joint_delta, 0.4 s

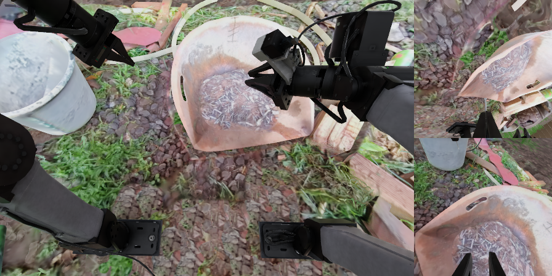R joints 1 78 52 -21 -50 -53, 337 -91 237, 43 77 -46, 90 -38 20, 19. L joints 5 108 108 -83 26 -47, 377 190 247, 13 -41 -90, 75 -55 36, 1. Camera 53 0 590, 37 2 -93, 2 -100 -2

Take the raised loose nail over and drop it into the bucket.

R430435517367570559501 L656500550494373815499
